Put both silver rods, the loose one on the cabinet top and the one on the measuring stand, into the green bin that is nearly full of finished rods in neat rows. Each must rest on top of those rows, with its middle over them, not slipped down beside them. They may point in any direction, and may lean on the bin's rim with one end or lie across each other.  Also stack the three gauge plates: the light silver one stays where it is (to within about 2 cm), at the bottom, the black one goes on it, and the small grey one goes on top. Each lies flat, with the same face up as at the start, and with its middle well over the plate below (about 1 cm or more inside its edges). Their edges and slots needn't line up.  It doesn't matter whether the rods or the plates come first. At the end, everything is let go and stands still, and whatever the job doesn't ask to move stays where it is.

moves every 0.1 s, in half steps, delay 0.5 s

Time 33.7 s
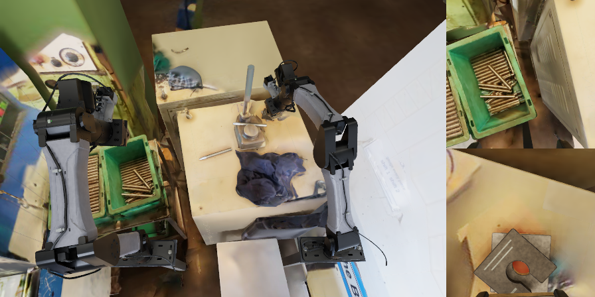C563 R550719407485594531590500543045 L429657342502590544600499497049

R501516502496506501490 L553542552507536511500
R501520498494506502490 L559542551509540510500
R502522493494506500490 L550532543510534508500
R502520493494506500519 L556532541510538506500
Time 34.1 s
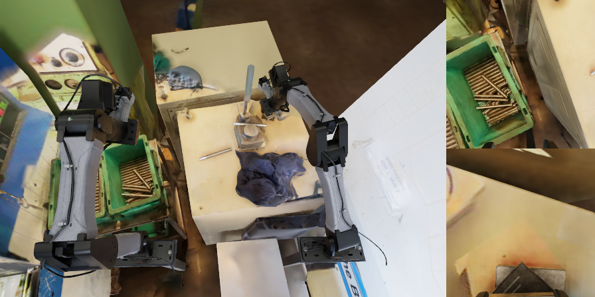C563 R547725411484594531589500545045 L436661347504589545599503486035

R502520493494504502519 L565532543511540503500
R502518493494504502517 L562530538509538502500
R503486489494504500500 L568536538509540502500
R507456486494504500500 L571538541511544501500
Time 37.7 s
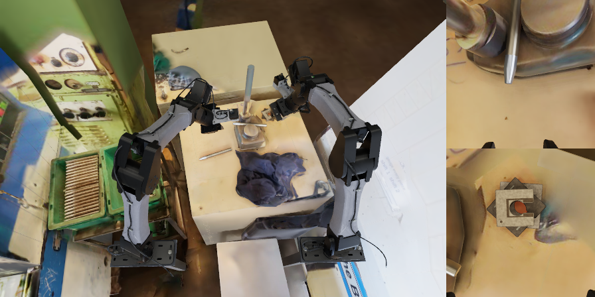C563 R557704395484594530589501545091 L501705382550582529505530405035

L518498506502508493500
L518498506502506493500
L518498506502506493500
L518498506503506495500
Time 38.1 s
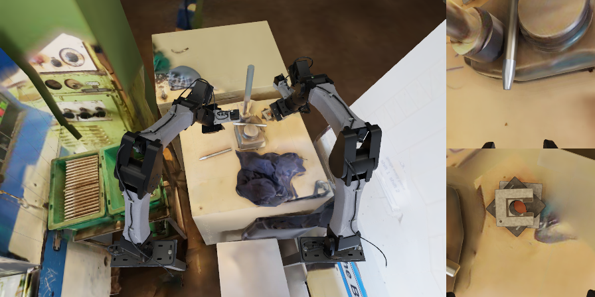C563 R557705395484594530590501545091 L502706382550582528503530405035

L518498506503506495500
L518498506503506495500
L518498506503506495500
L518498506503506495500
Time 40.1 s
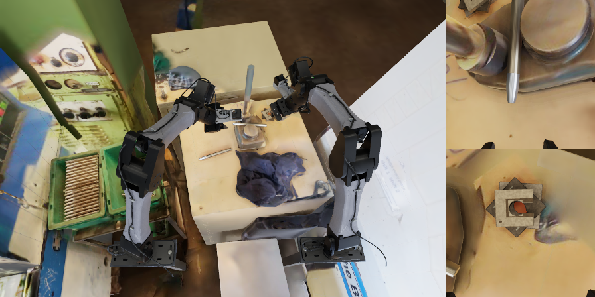C563 R557705395484594530590501545091 L505706383553580527501532405035

L544526517
L525524516495496497500
L504522514496494499500
L496522518496492499500
L491524513494492502500
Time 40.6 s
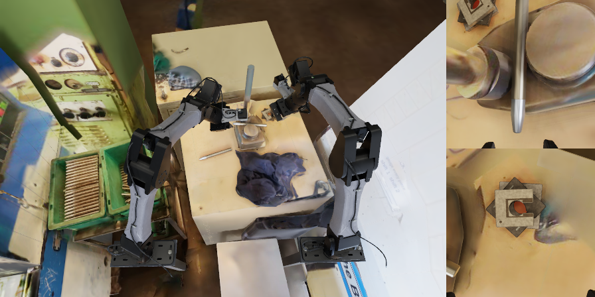C563 R557705395484594530590501545091 L512708386555579526499532405035

L488524509494492502500
L485528506493492504500
L485536504493490504500
L485536504493490504466
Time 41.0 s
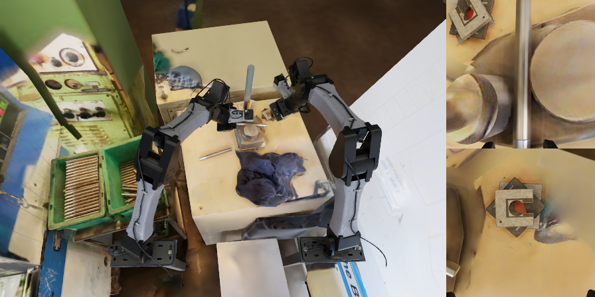C563 R557705395484594530590501545091 L517713388556579524497531405035

L486536504493492504466
L485536504493492504487
L486536508495490505489
L491508504498492501489
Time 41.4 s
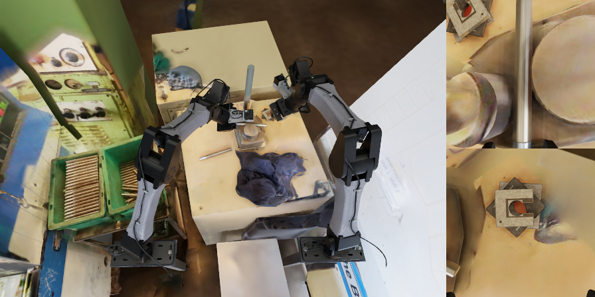C563 R557705395484594530590501545091 L517714388555580524497530405035

L494480502503494497489
L492450502507494496490
L492420500513492493490
L469402494513494493490
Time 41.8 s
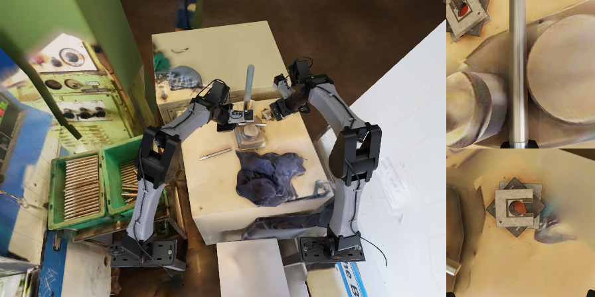C563 R557705395484594530590501545091 L517714388556580523497529404012

L448382485513496495490
L429388483515486494490
L413410484513474495490
L402444474507464496490
L407462475505456497490
L416466479505456497490
L418458480507456496490
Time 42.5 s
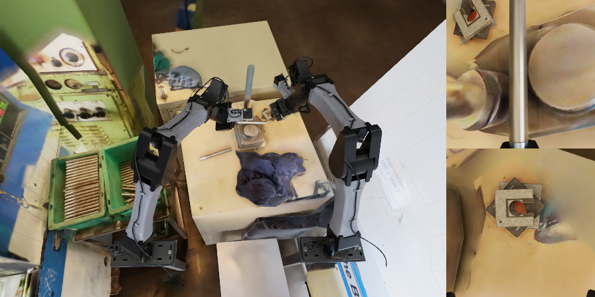C563 R557705395484594530590501545091 L515708386556579525498532405012

L414454481511456493490
L408456474511454493490
L430456487511462493490
L431460491511462493490
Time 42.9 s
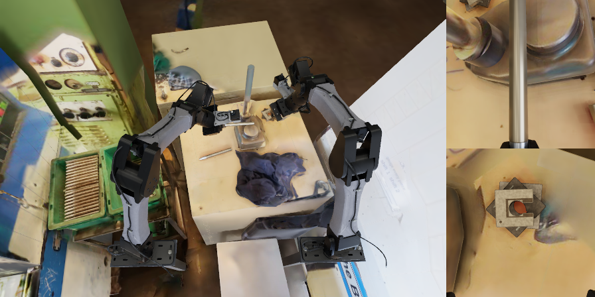C563 R557705395484594530590501545091 L502705379551580530509529405012

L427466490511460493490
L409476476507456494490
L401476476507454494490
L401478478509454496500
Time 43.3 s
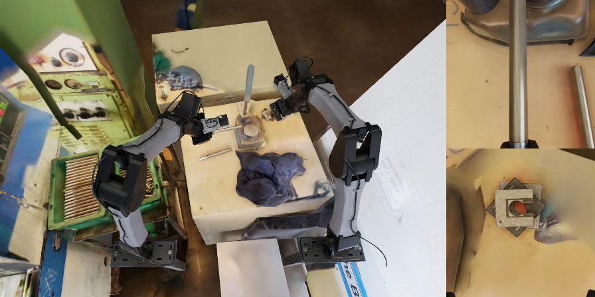C563 R557705395484594530590501545091 L490705372545582535525527407012

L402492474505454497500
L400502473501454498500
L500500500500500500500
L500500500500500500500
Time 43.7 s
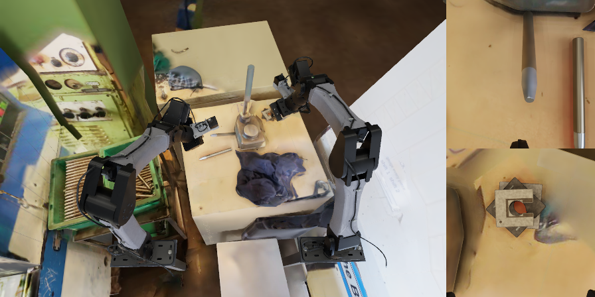C563 R557705395484594530590501545091 L481704368541581541538526411000

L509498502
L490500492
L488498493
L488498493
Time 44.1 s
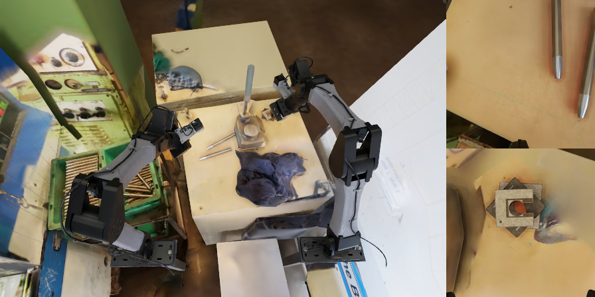C563 R557705395484594530590501545091 L469704364535581547553524419000

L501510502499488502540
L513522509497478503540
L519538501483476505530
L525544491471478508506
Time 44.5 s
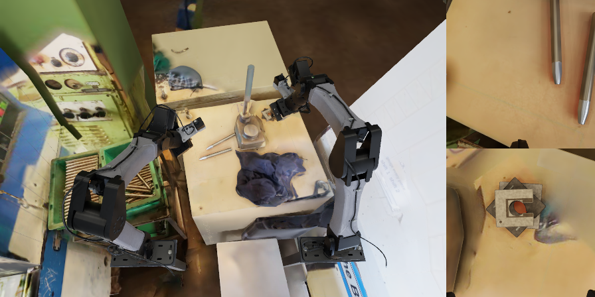C563 R557705395484594530590501545091 L471704365537581546551524418000

L535530505470482504500
L540518512471486501500
L540516510473490501500
L530516504478492502500
L522516496482492501500
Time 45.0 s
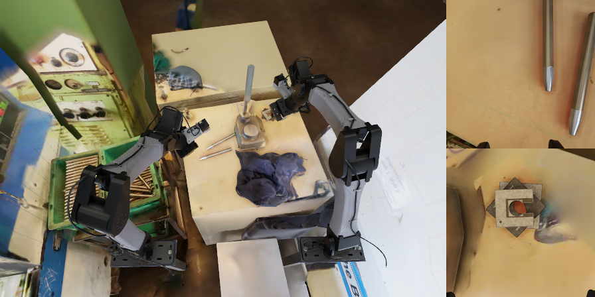C563 R557705395484594530590501545091 L476709365535583543553520418043

L517516493484492500500
L515512494486492502500
L511510495488494501500
L509508496490494501500
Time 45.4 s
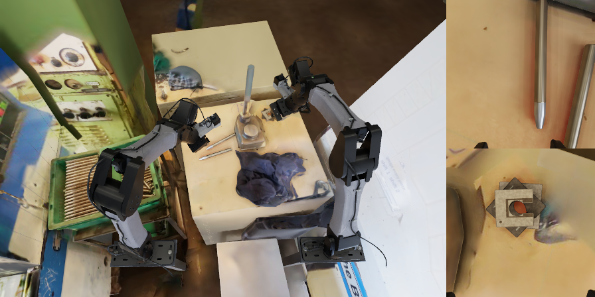C563 R557705395484594530590501545091 L485712370535587535554511417045

L505508495490494501500
L505508495490494501500
L507508494490494501500
L504508493490494503500
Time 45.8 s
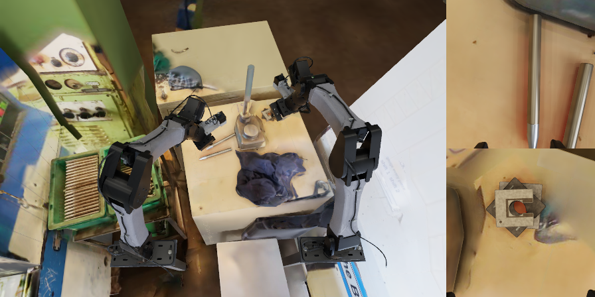C563 R557705395484594530590501545091 L490713371535588531554507416045

L499506490490494503500
L493506487490494503500
L489506488492492502500
L489506488492492502500
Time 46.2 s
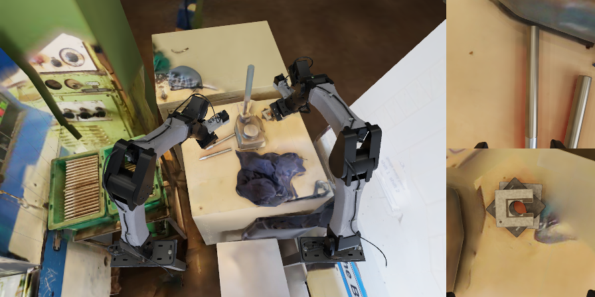C563 R557705395484594530590501545091 L492714373536588530554506416045

L489506488492492502500
L489506488492494502500
L489506488492494502500
L489506488492494502500
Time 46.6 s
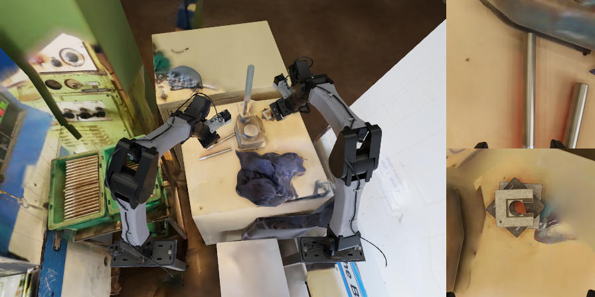C563 R557705395484594530590501545091 L494714373536589529554505416045

L489506488493494504500
L489506488493494504500
L487506491493494504500
L487506491493494504500
L487506491493494504500
L487504491493494504500
L489506488493494504500
L490504492495494503500
L490504494497494503500
L490504494497494503500
L490504494497494503500
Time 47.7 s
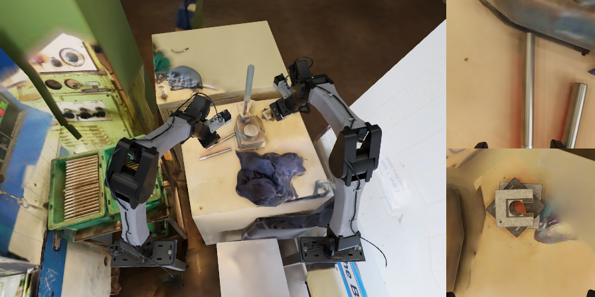C563 R557705395484594530590501545091 L494714373536589528554504416045

L490504494497494503500
L490504494497494503500
L490504494497494503500
L490504494
L491504496
L491502496
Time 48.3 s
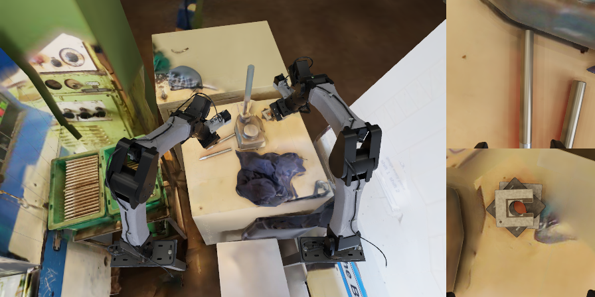C563 R557705395484594530590501545091 L494714372536589527554504416045

L493502496
L508522506497502505500
L523538517495504505500
L535556522493506506500
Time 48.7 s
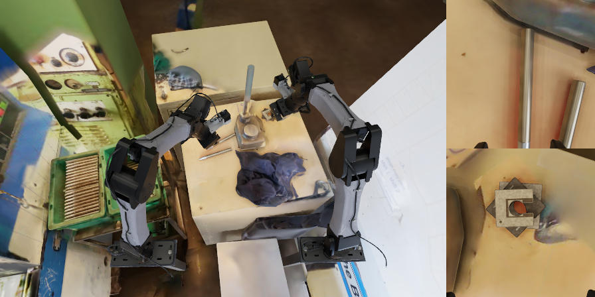C563 R557705395484594530590501545091 L493714372536589527556502417045

L539562521493506506500
L524550512495504505500
L512538507497502505500
L499530502497500505500
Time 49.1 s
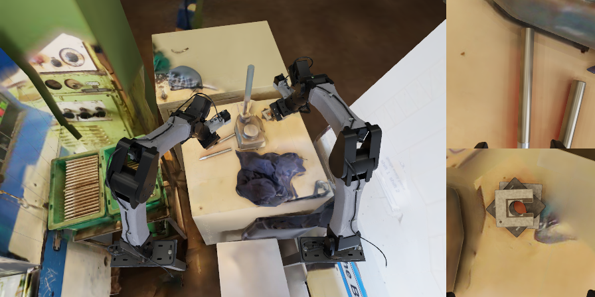C563 R557705395484594530590501545091 L494715372536590526556502417045

L493534498496500507500
L489544490492500508500
L483554484488498511500
L483554482488498511460
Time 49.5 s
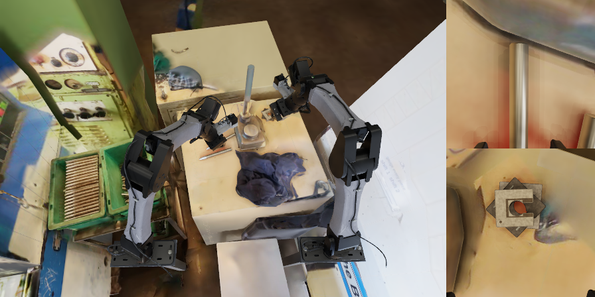C563 R557705395484594530590501545091 L499725374534592520553499415045

L483554482488498511460
L484554477486500510477
L483554474484500510489
L483552474484500510489
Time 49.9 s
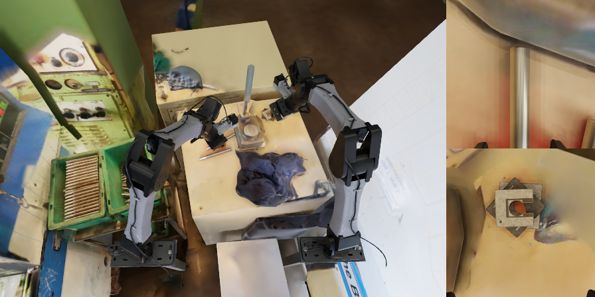C563 R557705395484594530590501545091 L500726375534592520553499415045

L483552474484500510489
L489520480493500506490
L493488487500500500490
L492458486505500497490
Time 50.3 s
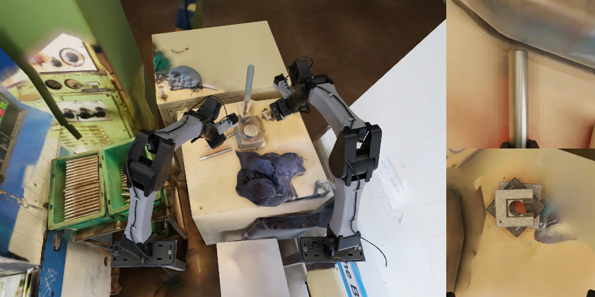C563 R557705395484594530590501545091 L500726376534592522553500415013

L492430484509500496490
L473410491512488499490
L460392506515476502490
L435400511519466501490
L415422506520462499490
L416446503518466497490
L414458502516466498490
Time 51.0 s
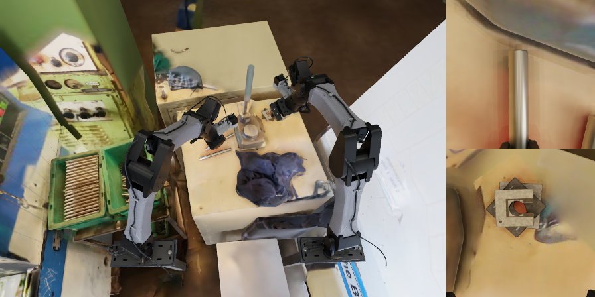C563 R557705395484594530590501545091 L499724374533592521554500416013

L420458502517468495490
L417456493517468495490
L432452499517472495490
L430452502520472497490
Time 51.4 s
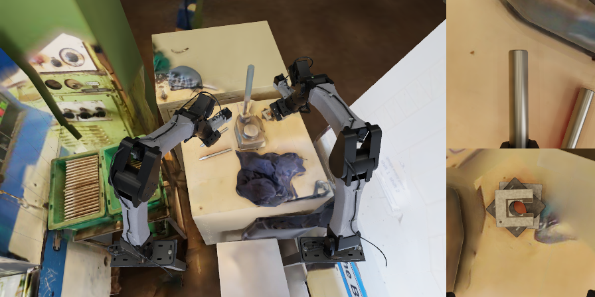C563 R557705395484594530590501545091 L492714373529591529564504423013

L427456498520472497490
L414462487516468498490
L426462495516472500490
L429462496516472500490
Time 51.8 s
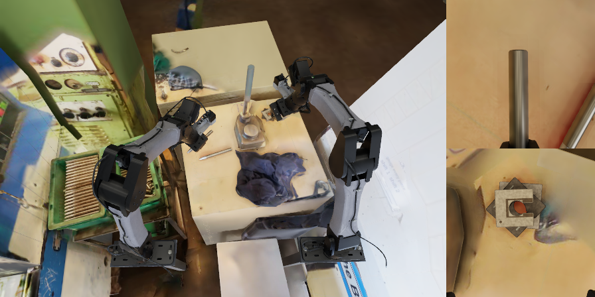C563 R557705395484594530590501545091 L479714368523592531575503434013

L425466489515472500490
L411472478513470501490
L426470484513474501490
L427474480509476502490
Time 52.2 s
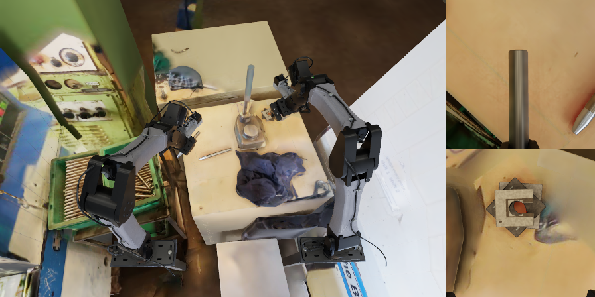C563 R557705395484594530590501545091 L468712365519592535583504444013

L427478474507474502490
L413484459501472504490
L428486461501476504490
L427482465503476503490
